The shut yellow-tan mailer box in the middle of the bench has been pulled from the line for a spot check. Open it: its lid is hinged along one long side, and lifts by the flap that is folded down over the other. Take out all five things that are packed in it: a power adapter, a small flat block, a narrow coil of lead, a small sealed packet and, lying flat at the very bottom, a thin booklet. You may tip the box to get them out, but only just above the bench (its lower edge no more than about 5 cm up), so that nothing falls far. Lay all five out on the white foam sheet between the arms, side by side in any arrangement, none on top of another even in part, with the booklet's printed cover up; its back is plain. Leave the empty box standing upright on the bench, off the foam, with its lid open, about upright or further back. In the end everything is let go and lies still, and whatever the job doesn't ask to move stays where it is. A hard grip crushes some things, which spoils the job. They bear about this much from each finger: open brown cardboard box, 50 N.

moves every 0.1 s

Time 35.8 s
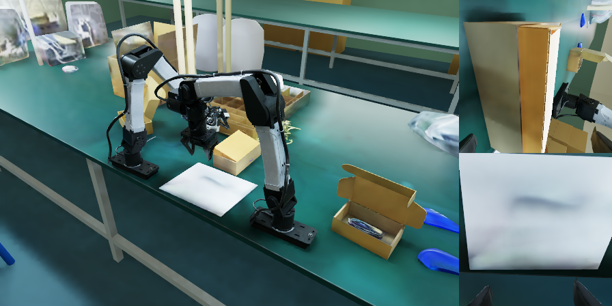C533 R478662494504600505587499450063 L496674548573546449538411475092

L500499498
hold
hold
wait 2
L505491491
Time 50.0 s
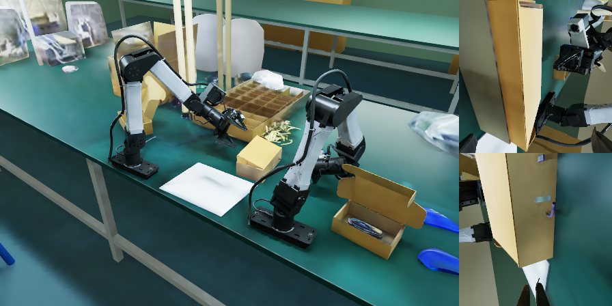C533 R554678501419538546532593481004 L512667532577544453538410478092

R501501502502503504500
R501501502501503504500
R500501502501503504500
R500501502501503504500
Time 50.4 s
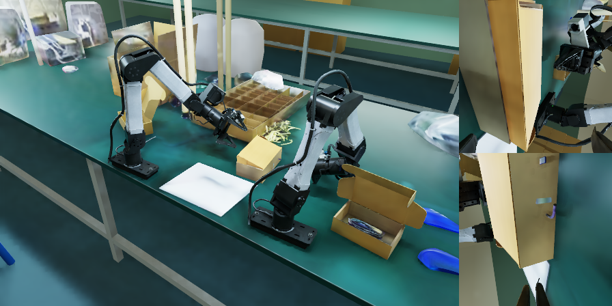C533 R555678501419536547531593482004 L512667532577543453538410478092

R500501501500502504500
R500501501500502503500
hold
hold
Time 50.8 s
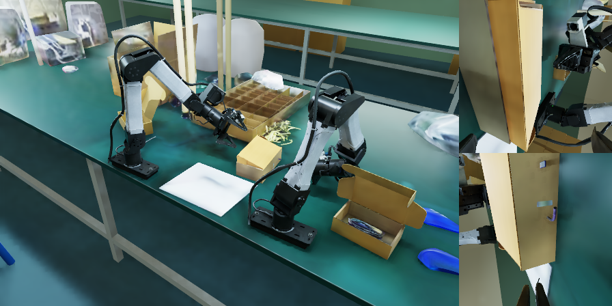C533 R555678502419534548528594482004 L512667532577543453538410478092

hold
hold
hold
R489506509501503503500 L510498506500498500500
R480512519503506506500 L521496511499495499500
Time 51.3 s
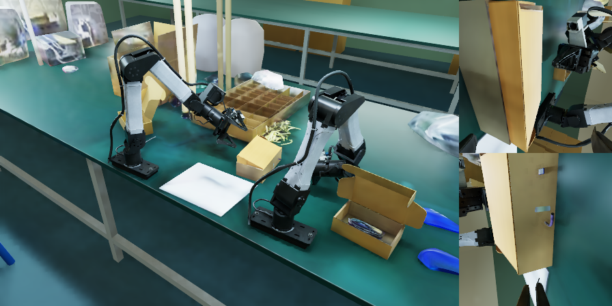C533 R555680503421534551531594485004 L513667533578543454537410478092

R476510520501506509500 L525495513499495499500
R470504520498508513500 L524499506499496500500
R469502522498510513500 L522502497
R470495517494509514500 L520502493
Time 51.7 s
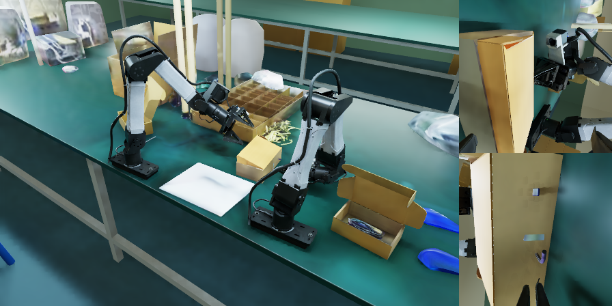C533 R547687511425529559532594495004 L519666536580542458537409480092

R474487511489508518500 L519502490
R483489503486506517500 L517501491
R488492499486503514500 L517501492
R493493499492502509500 L516496491501501503500
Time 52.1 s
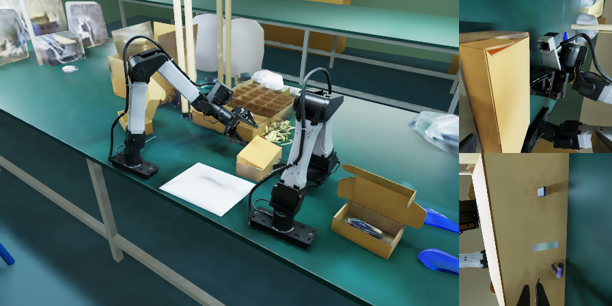C533 R543686513426525562520597484004 L523666534580543458538410481092

R495493500497500504500 L516490491502501504500
R495493500 L517483491503501505500
R495493500 L517477491505501505500
R497495500 L520472490507501506500
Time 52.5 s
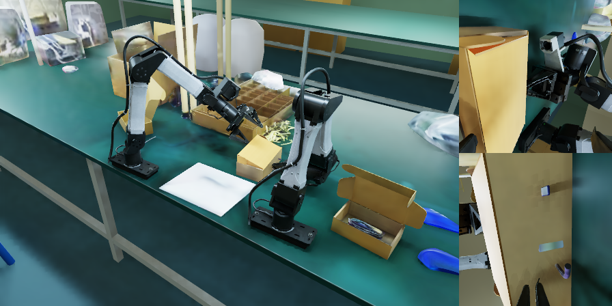C533 R542684514425525562518597483004 L526663532575552459549415481092

R498497499 L523467488508502505500
R498499499 L527465485509502504500
L529470485509502505500
L529481485509502506500
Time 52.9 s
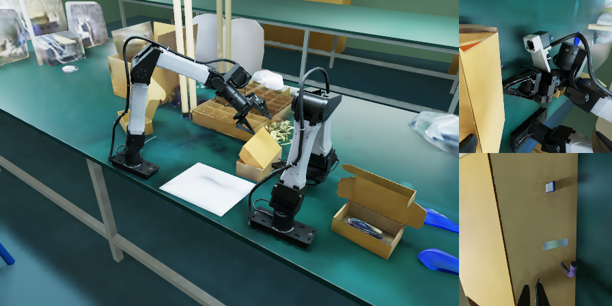C533 R542684513425524561517597483004 L533651528570560461555420475092

L529490487508502507500
L520498491506501504500
L513501495505501501500
L496497502502501498500
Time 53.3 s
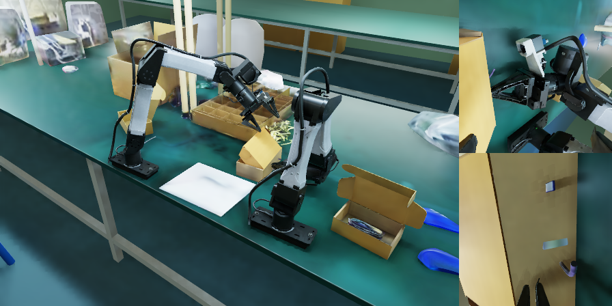C533 R542684513425524561517597483004 L538649527567565464558424471092

L487490506499501496500
L486490503499502496500
L483495505498502494500
L484503503497503493500
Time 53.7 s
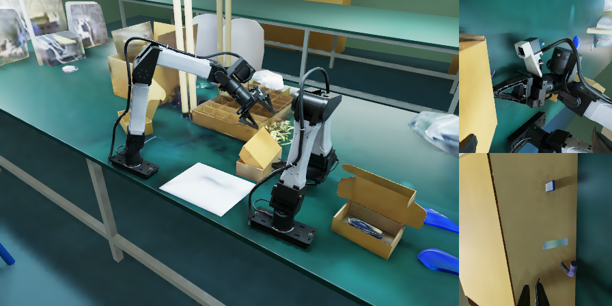C533 R542684513425524561517597483004 L534647530571561465554420473092

L481512502496504495500
L483512500496504496500
L486508498497504496500
L488504497498504497500
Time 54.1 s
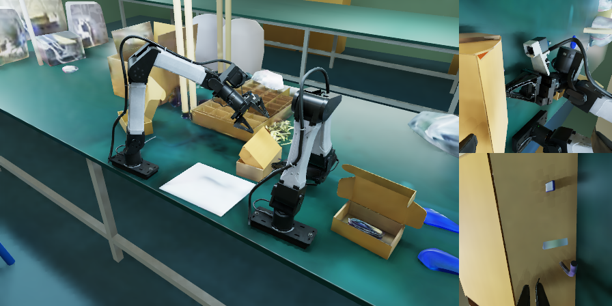C533 R542684513425524561517597483004 L530652532574557463551418475092

L490502497498504497500
L491501498498503496500
L491502498498503496500
L490503498498503497500
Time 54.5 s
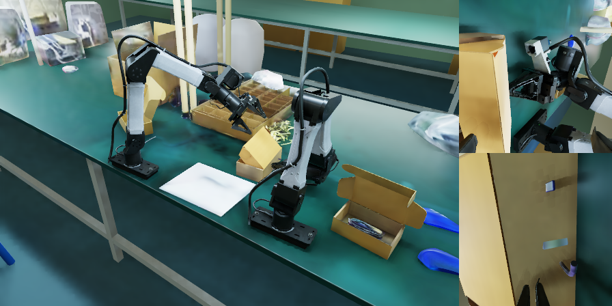C533 R542684513425524561517597483004 L528654533575554462548416476092

L492502497498503498500
L494499496499503499500
L496497495499503499500
L497496495500503499500
